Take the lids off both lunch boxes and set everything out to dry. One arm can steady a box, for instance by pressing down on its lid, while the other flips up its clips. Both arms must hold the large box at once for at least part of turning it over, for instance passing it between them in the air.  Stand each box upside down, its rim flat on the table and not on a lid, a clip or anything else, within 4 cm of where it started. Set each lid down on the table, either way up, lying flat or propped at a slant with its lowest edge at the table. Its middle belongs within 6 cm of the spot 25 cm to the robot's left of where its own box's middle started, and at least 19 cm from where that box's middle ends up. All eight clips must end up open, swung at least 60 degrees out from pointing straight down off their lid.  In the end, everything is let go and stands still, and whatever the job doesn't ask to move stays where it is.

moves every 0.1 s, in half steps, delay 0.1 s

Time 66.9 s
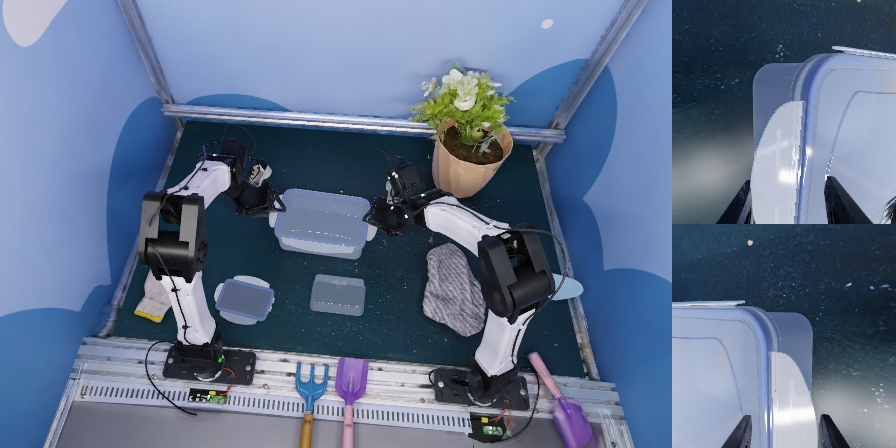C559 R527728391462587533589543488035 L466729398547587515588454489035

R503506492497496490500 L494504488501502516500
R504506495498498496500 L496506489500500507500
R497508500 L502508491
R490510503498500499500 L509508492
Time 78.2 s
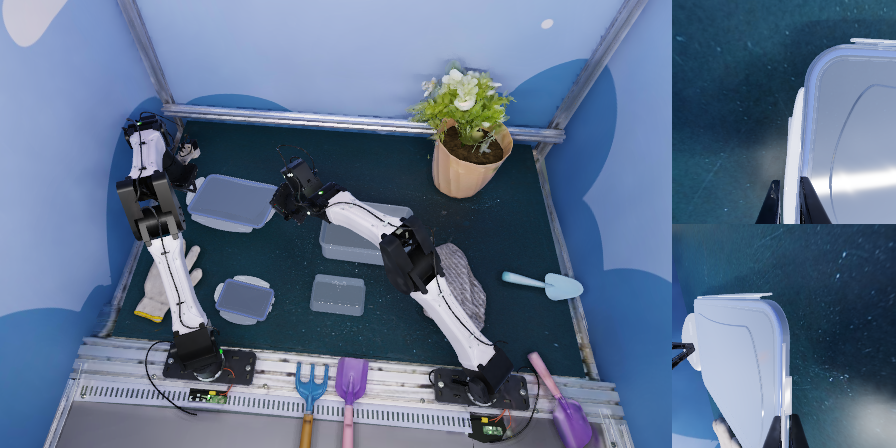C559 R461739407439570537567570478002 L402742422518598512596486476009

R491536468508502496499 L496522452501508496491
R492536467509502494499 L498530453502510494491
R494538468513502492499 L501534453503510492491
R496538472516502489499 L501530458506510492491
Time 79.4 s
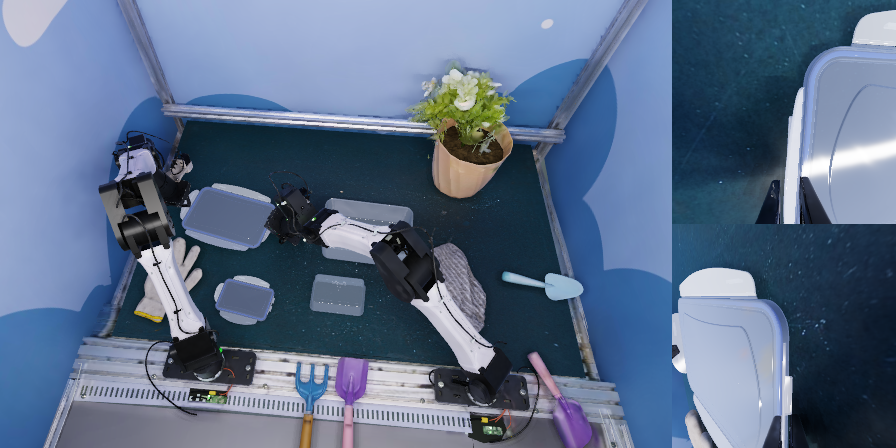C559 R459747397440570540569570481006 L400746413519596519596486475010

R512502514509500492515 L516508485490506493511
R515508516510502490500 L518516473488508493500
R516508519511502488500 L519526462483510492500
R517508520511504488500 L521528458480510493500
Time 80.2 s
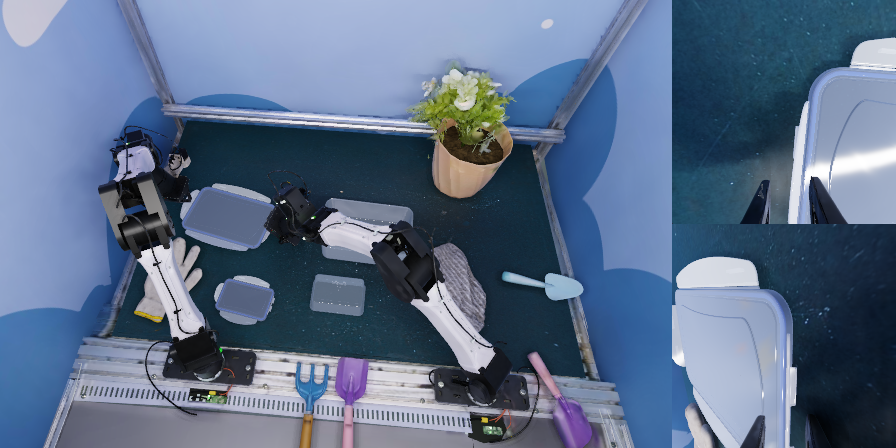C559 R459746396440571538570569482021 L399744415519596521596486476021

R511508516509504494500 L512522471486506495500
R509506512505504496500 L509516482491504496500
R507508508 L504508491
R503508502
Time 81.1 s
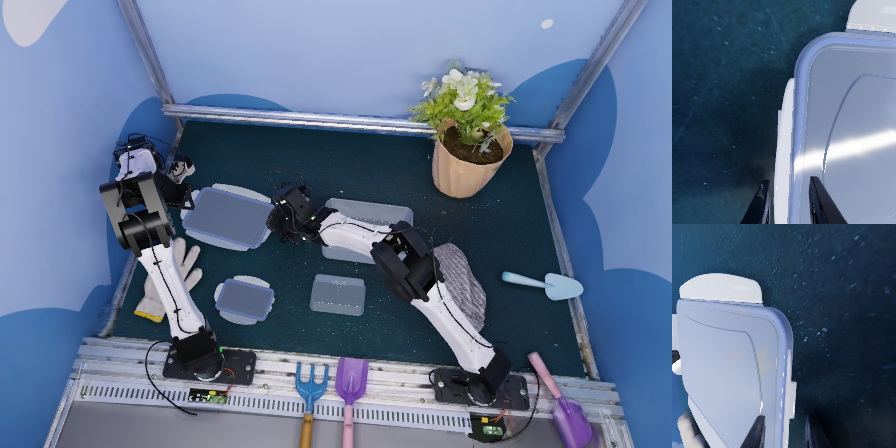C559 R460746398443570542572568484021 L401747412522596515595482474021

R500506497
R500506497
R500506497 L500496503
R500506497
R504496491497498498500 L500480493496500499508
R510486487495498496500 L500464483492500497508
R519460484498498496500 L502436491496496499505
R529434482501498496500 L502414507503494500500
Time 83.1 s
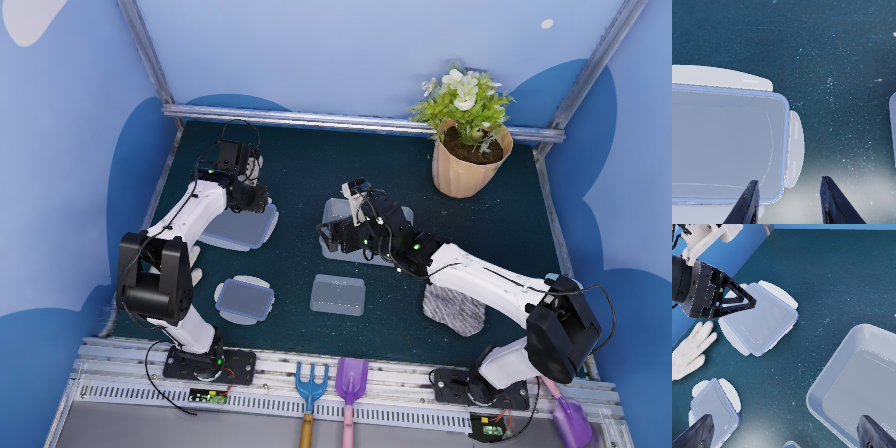C559 R509696370436549560576527559089 L461718397517585550598492479035

R657472481612436474500 L622468507554468495500
R674492491621436469500 L622468507552470494500
R672516494620438467500 L608474506548474493500
R654526488614434465500 L598484506540478493500
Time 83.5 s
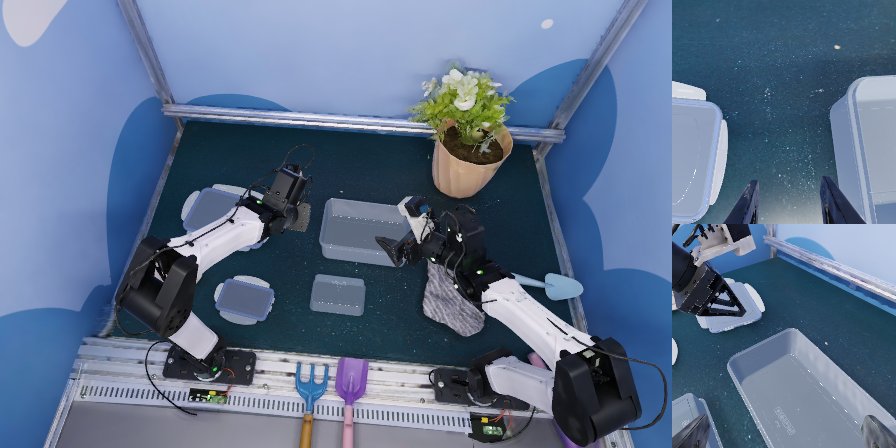C559 R544703372432532566566487574089 L485719391516575564598497480035

R615532494578450473500 L569498505528484496500
R589536505545472484500 L550502503520490500500
R538510496529480492500 L522492511516490499500
R507494490521484496500 L507484518514488498500
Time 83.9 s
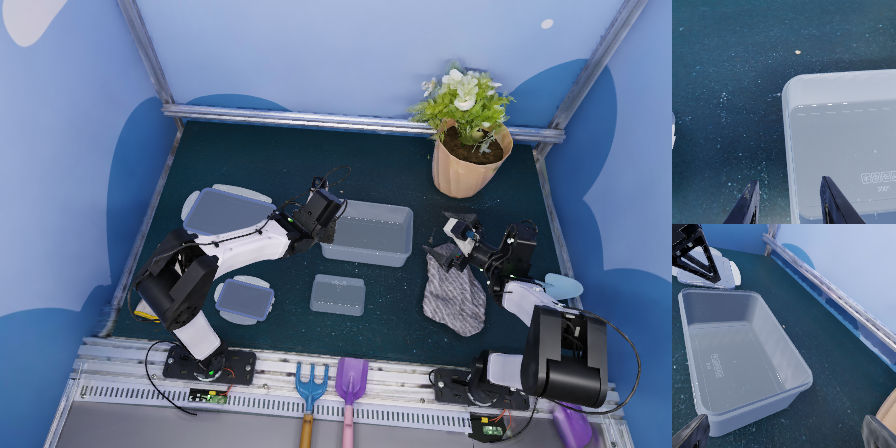C559 R564712374427524564555464576089 L496723388515572568598499480035

R491482488515486496500 L499478522515488496500
R492486491510490497500 L499478522515490496500
R495490494506492499500 L502478521514492498500
R496490495504494501500 L501480518512492497500
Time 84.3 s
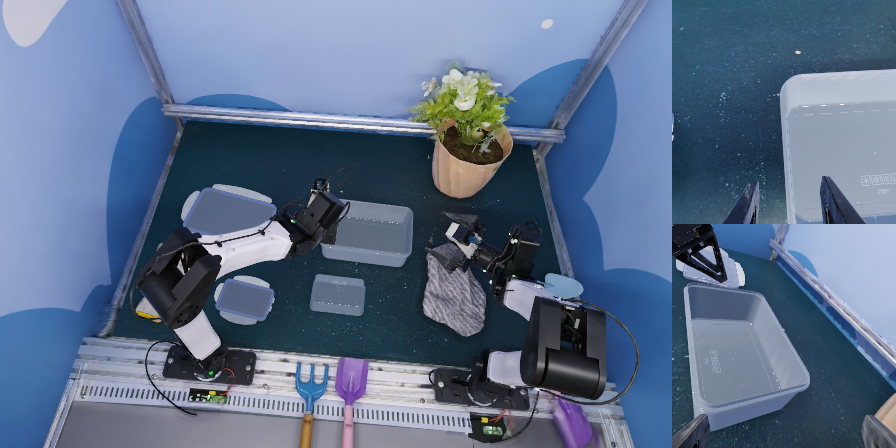C559 R564711374425522562551459576089 L495723389514571569598499481035

R498490496 L501482516510492497500
R500492497 L502486511507496498500
R500494500 L504490508
R502494501 L504492505
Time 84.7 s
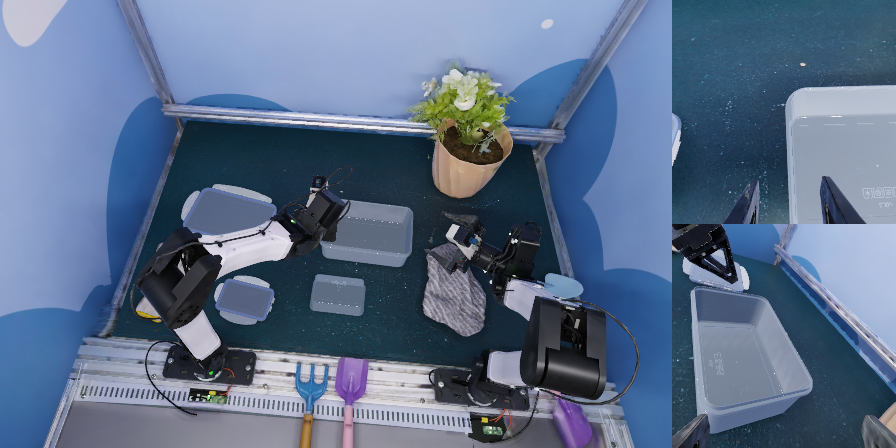C559 R563711373423521561549458576089 L495721390512568572599499484035

R502494501 L505494504
R502496501 L504494501
R502496501 L504494501
hold
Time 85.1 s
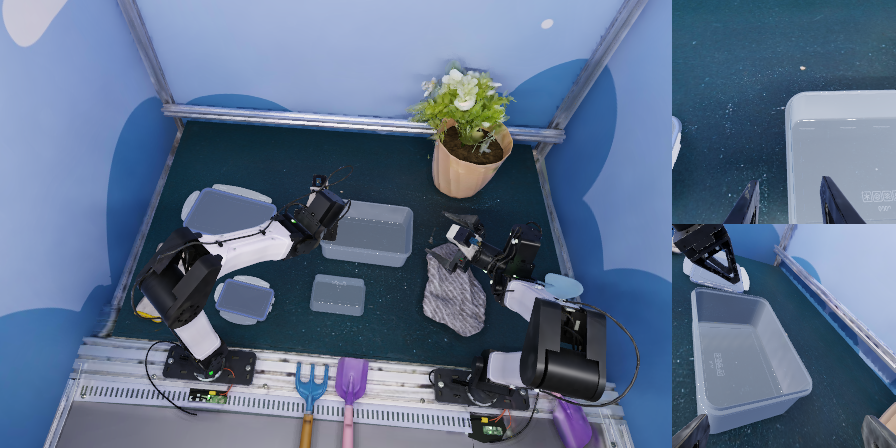C559 R563710373423521561549458576089 L495721391512568573599499485035

hold
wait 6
L505508506502498497500
L512514514508498493500
L516538519508498493500
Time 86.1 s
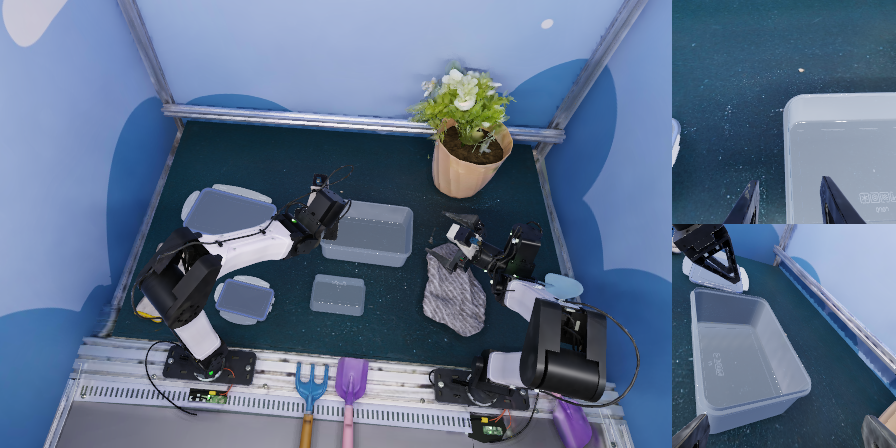C559 R563710373423521561549458576089 L496721392513567573599498484035

L514560521506496495500
L501574508499496502500
L493574500495496506500
L490546497
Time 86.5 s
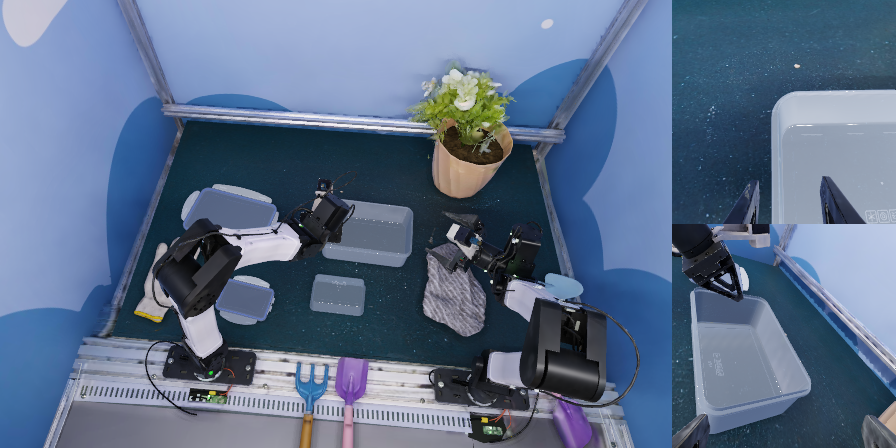C559 R563710373423521561549458576089 L498730393512568573599499485035

L491524498
L491512498
L491510498
L486520489495498504465
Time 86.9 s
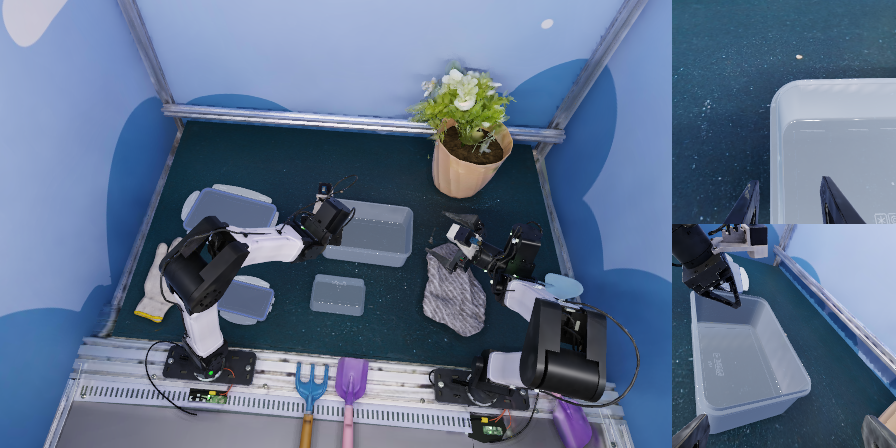C559 R563710373423521561549458576089 L498732394512568573599499485035

L480530483491500506465
L482514477479504512486
L483500470470508517494
R499496502505498496500 L481472466456516519494
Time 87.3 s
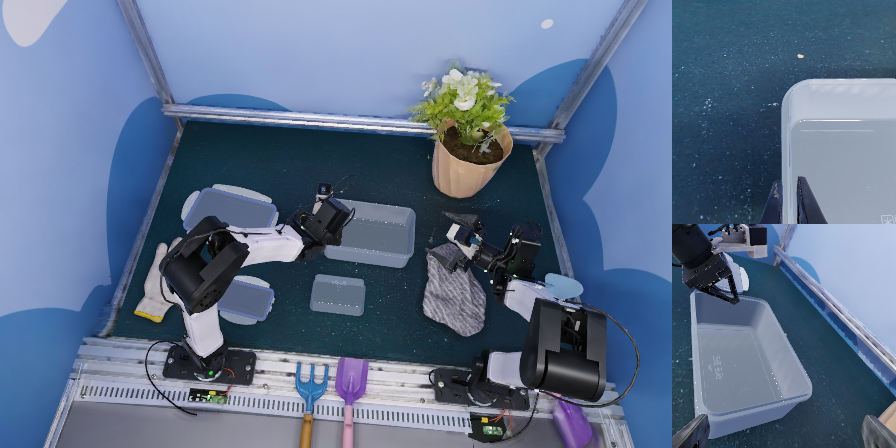C559 R563710373423521561549458576089 L499731393511570571599499485006

R497492500511496496500 L479448462447524520494
R466496495529478484500 L449442464435532516494
R437500487544460475500 L424440465430536510494
R392512481560436467500 L390448473424536505494
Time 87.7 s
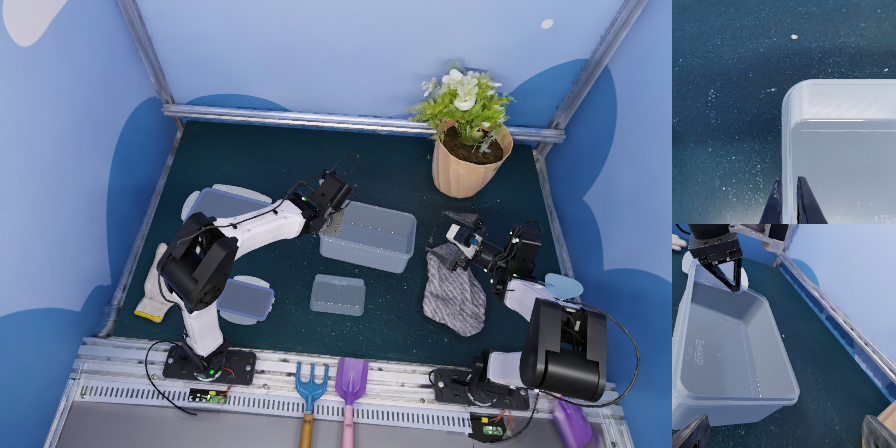C559 R561709373421519558542449575089 L494723393512586550597501476006

R359524474566418462500 L375456473419538501494
R368522483557428468500 L396468499437526500494
R393512489545442477500 L421486518456516499494
R440514493525468486500 L461502498471512498494
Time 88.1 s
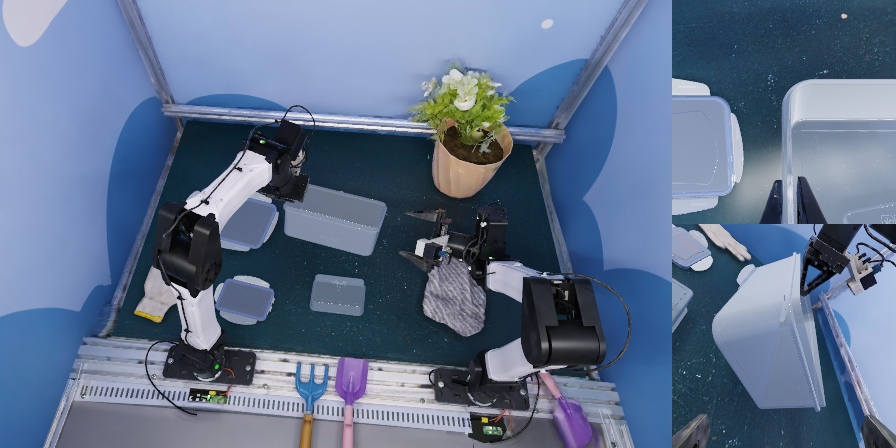C559 R540709372407520531505424565089 L474714401512596526596496472006

R472520491510482493500 L493502480481512496494
R490526487501492496500 L506498472486512495494
R492524487497494498500 L508494479490508493494
R491522488494494498500 L509492484493506492494
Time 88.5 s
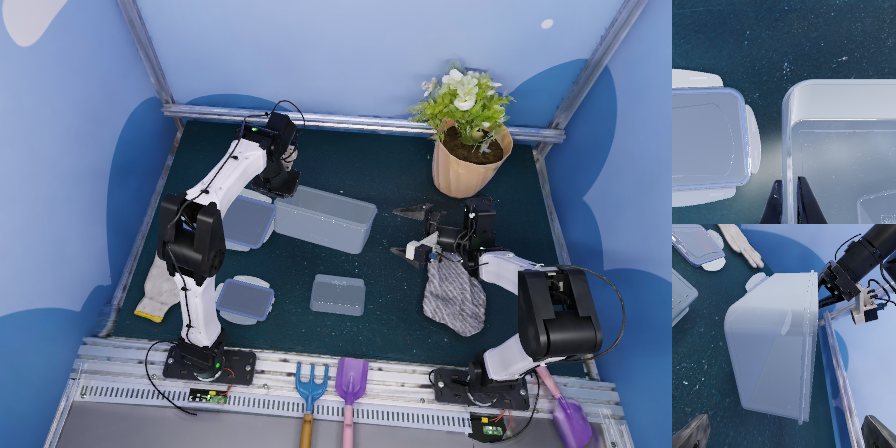C559 R537709372406521527499419559090 L472716400512597519595495469006

R493522490493494500500 L510492487495506494494
R493518490493496500500 L507492490496504495494
R496512492 L505494494
R498504493 L502496497
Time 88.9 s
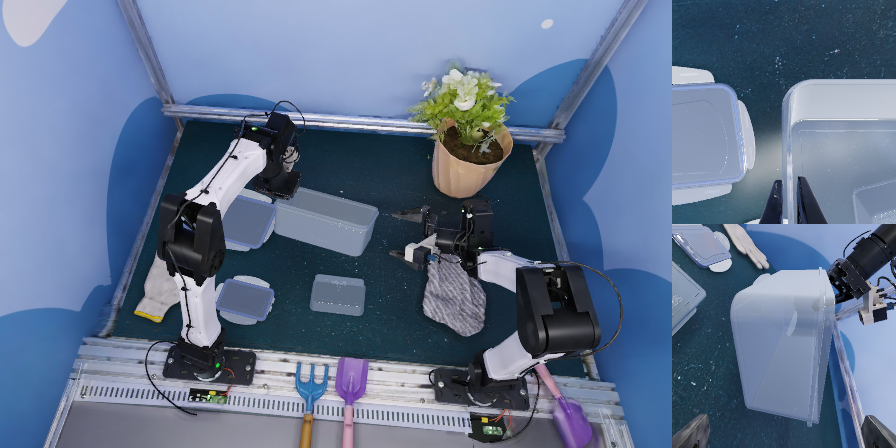C559 R537711371406522525498421561090 L473715399514598517594492467006

R499504494
R501504496
R500504497
R500504497
hold
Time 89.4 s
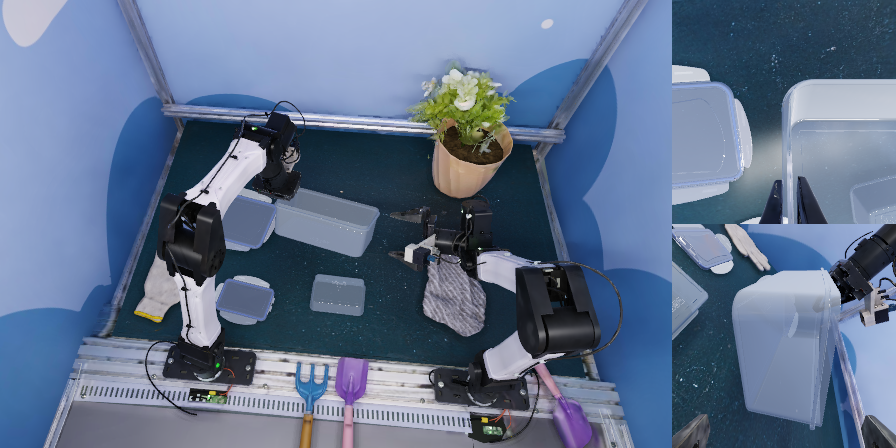C559 R536711371406522525497421561090 L473715398515598516594491467006

hold
hold
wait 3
R490504510501498496500
R480510520500496493500
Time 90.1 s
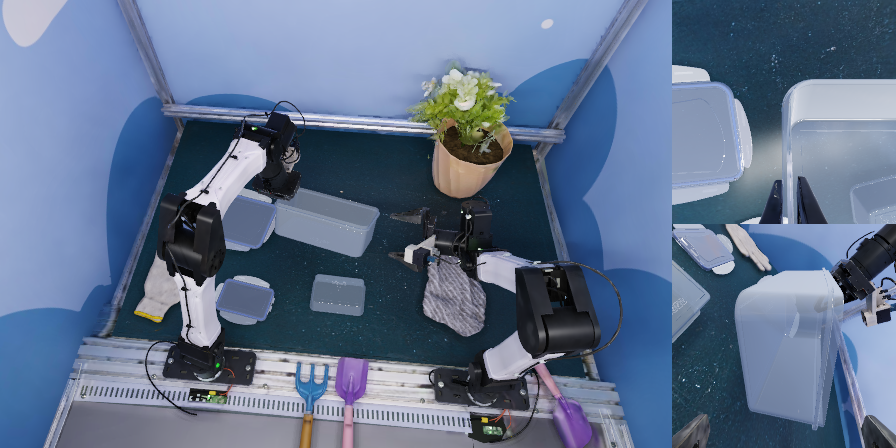C559 R536712371406522524497421562090 L473715398515598516594491467006

R465508536503494492500
R457498550508496493500
R459498544509500494500
R465500534510504497500
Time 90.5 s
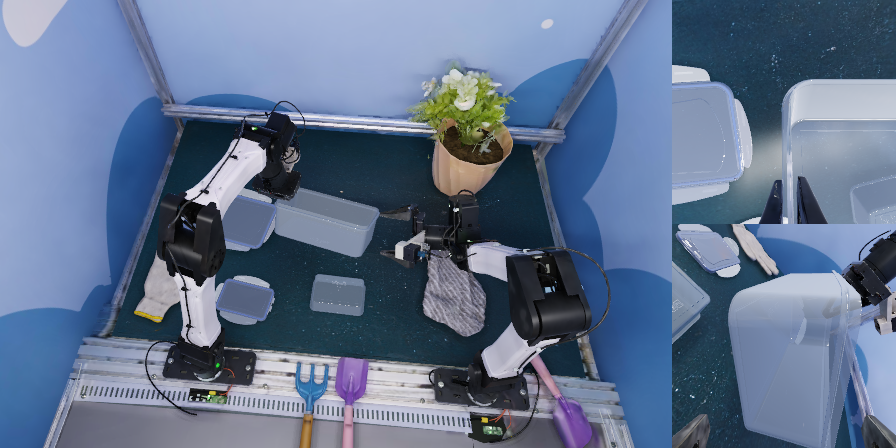C559 R529714374405525518492422562090 L473715398515598516594491467006

R476506519508506499500
R482512514507506500500
R487512510504508501500
R490514507503508500500
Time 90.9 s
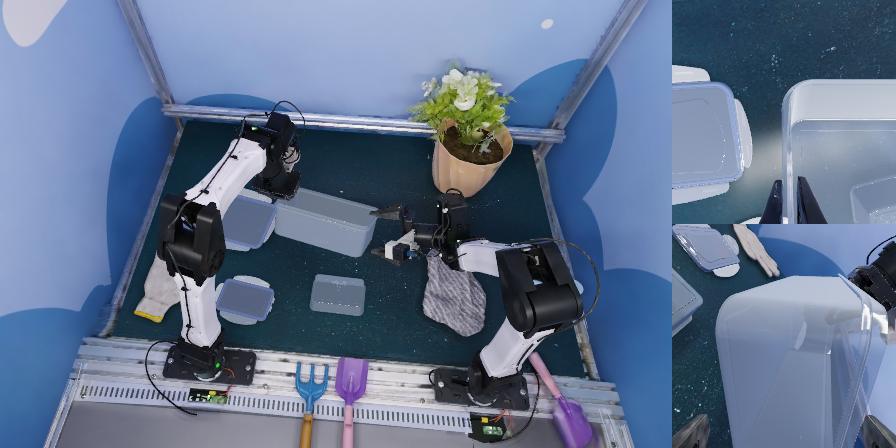C559 R525716374405524518491420560090 L473715398515598516594491467006

R485502516505510504500
R482494521508512506500
R478484529512516514500
R479474532514520521500
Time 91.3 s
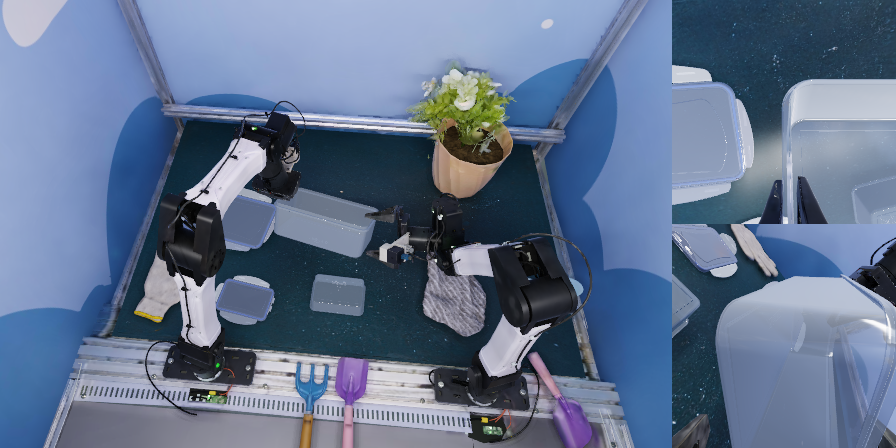C559 R522717374404521520494419559090 L473715398514598516594492467006

R483470532514522525500
R489466532514524528500
R493478522512520521500
R496492515506516515500
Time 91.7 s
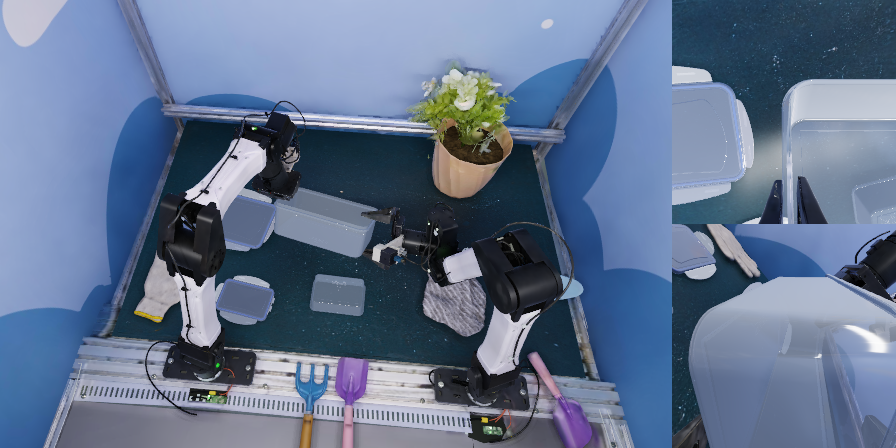C559 R519717376405512527506418557090 L473715399514598516594492467006

R499492514506512509500
R502492514504510505500
R500494513502508504460
R499494512503506502460
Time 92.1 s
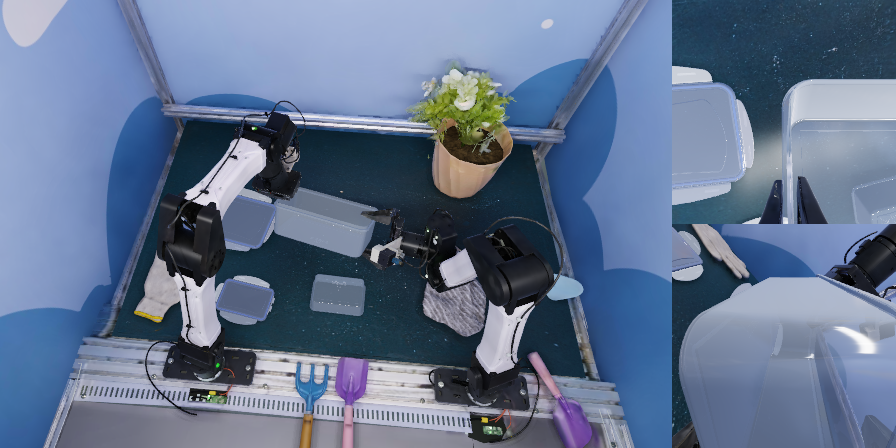C559 R518717376405508530510417555083 L473715399514598517594492466006

R500498510502506501460
R500498510502506501460
R500498510502506501460
R500498510
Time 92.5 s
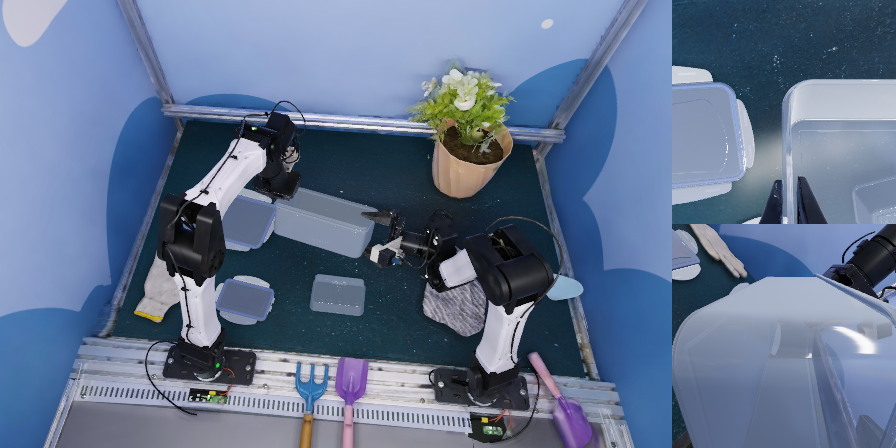C559 R518717376405508530511417555083 L473715399514598517594492466006

R500498510
R501498508
R501496508
R501496508
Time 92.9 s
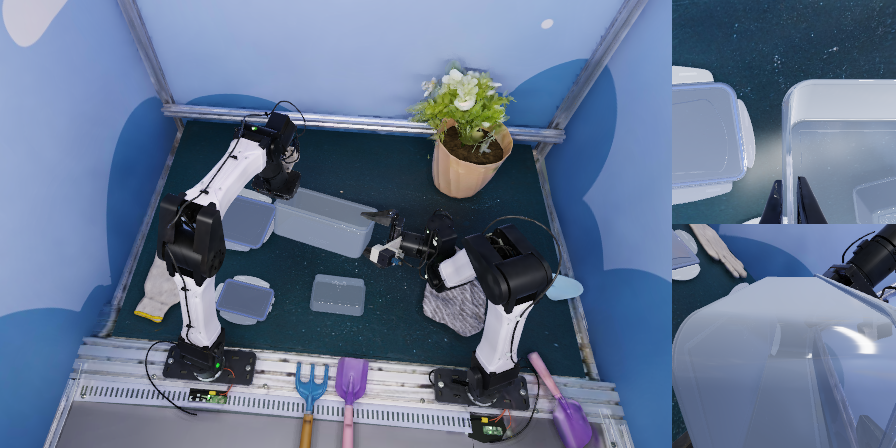C559 R518717376405508530511417555083 L473715399514598517594492466006

R501496508
R501496508
R502496507
R502496507
R502496507
R502498494475496506490 L495506466474492505494
R502500481452488514490 L485510434449484511494
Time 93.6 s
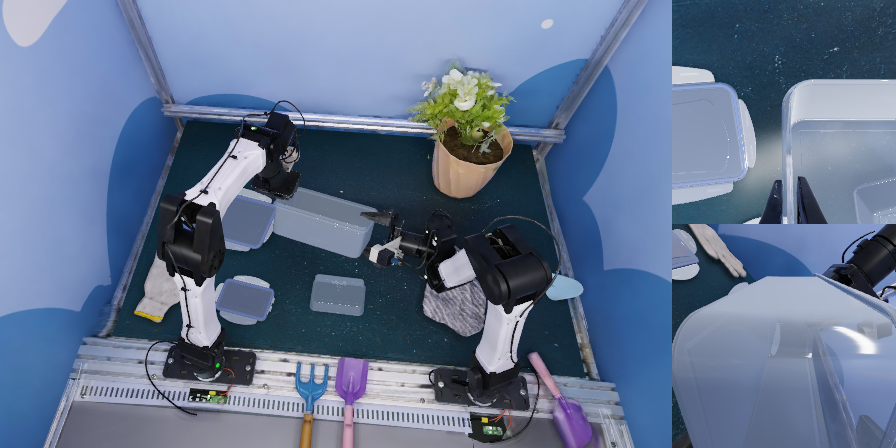C559 R518716376405507530511417555083 L472714398513598516594493467006

R505500484446488515490 L491516446445484513494
R508506483449488511490 L500528463449488511494
R508510489462492507490 L504530481465490506522
R508510493472494504490 L505526494480492503522
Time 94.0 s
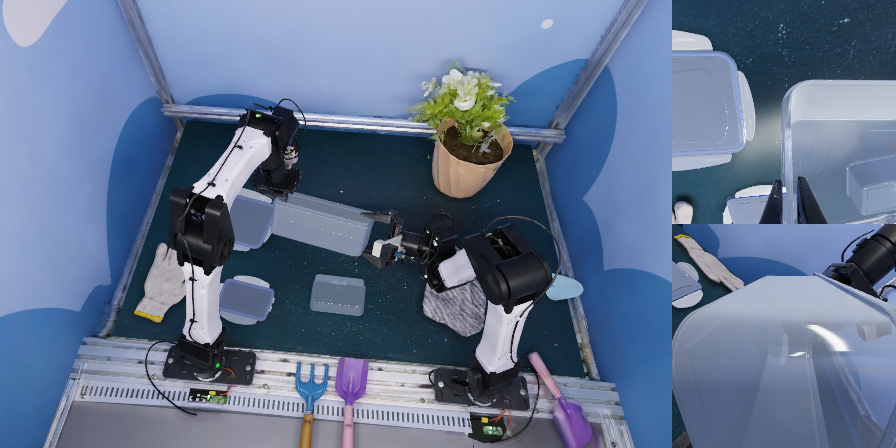C559 R518715375404505527515430570083 L472713396509600500596492474011

R504508491482492501490 L506506512506496499516
R503504490490490500490 L502492537528502503500
R503498490494490501490 L501462551552506497500
R501496488493490502490 L503432560573510490500
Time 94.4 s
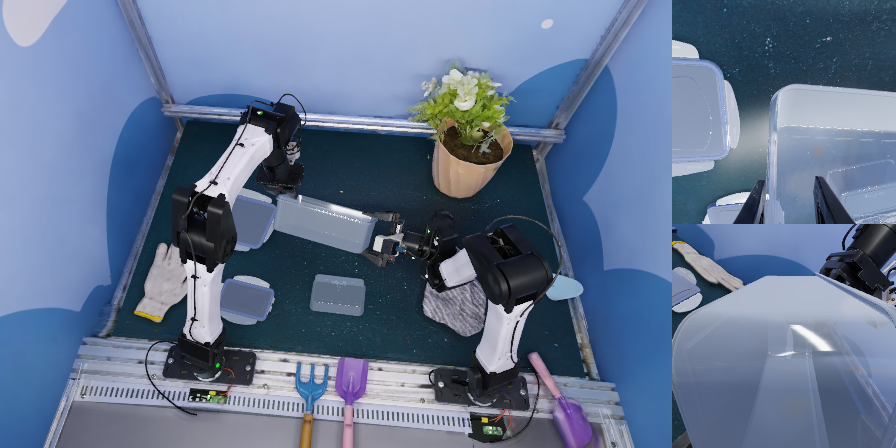C559 R519717376404507529518436575083 L476711399516598509596486477027

R500490490486492509490 L467422543582508484500
R499486494478494513490 L436428529585504484500
R500484497460496520490 L410466507566498489500
R500482503445500526490 L397490500552494494500
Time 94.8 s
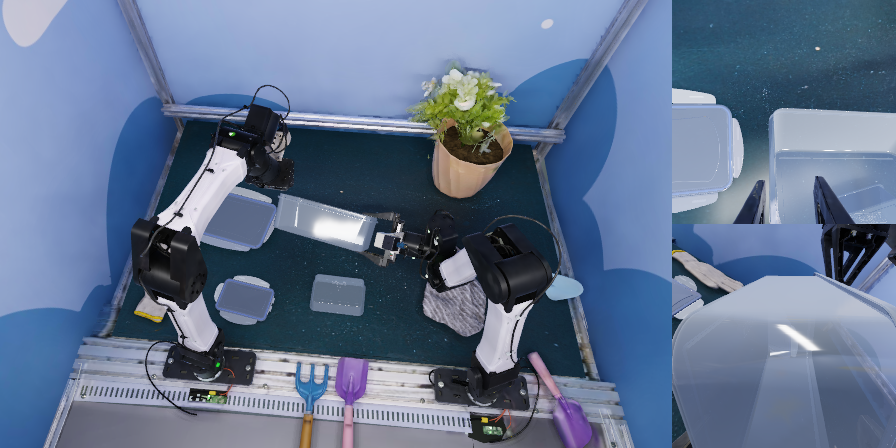C559 R519717376404507529521447582083 L469698398530585544594481473027

R501482506430502533490 L429518501528494506500
R501482508420504537490 L454538498508496513500
R502482511413504539490 L481540506500498517500
R502482511409504541490 L488544503497498518500
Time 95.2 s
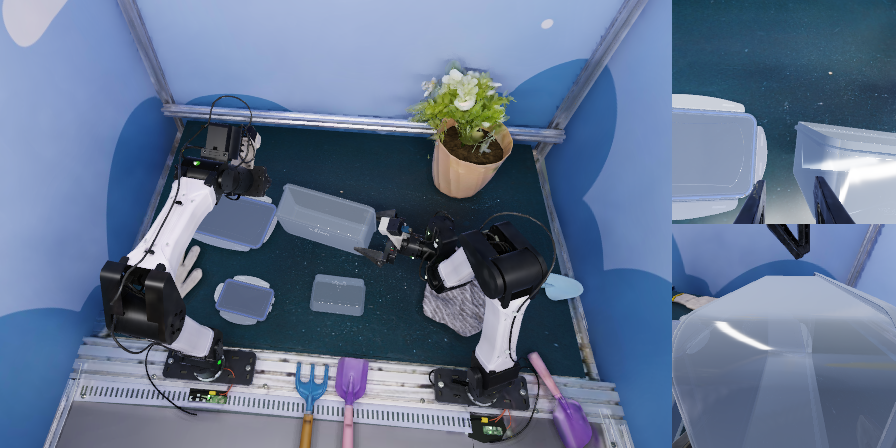C559 R519717377405504531531488594083 L462696397531578555595479476027

R498484509413500539490 L492546501494498518473
R497484508416496539490 L494546501496498519473
R496486505420492537490 L499548502496496519490
R496488502421490535490 L499550502494496521500
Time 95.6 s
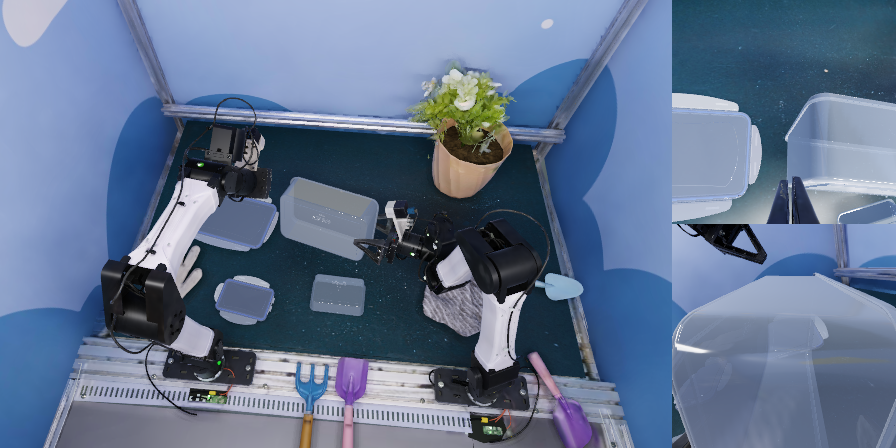C559 R519718379406503533532538587083 L464698396532578554594479475000

R498492499418486536490 L502552501493496520500
R500496500417484537490 L502554504493494520500
R502506501412484537490 L504558505492494521500
R503514500412482534490 L505564506492496521500
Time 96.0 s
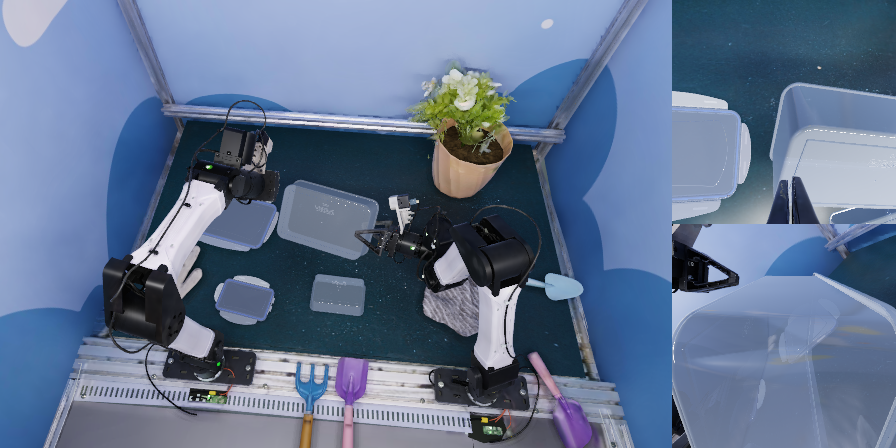C559 R519721380405502532522578559083 L469698395532579553594478475000

R502512497419482531490 L505568506490496523500
R501508496427482527490 L505566506490496523500
R498512496437484520490 L506568505490496523500
R497516498443484512490 L506568505492496521500
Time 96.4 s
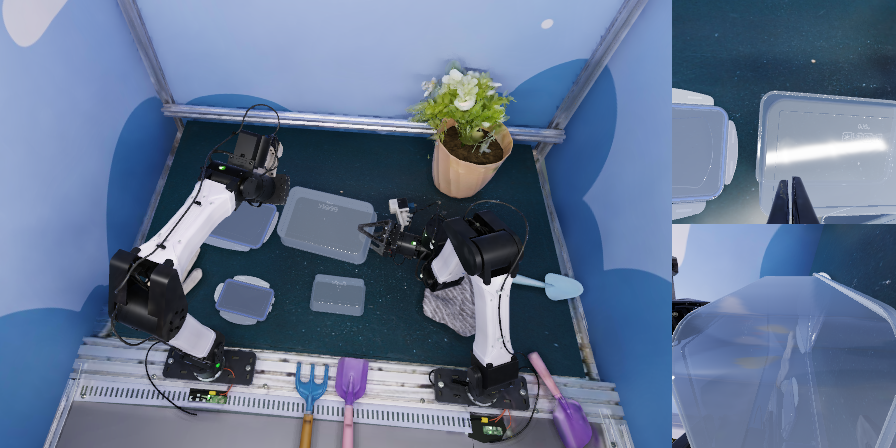C559 R519727382404502529508598519083 L474702394532581549594478475000

R496518499456490499490 L505568504492496521500
R498522499462494487490 L503572502489496522500
R495508496476494485490 L504586501485496524500
R491480496492492487490 L509596502482498524500
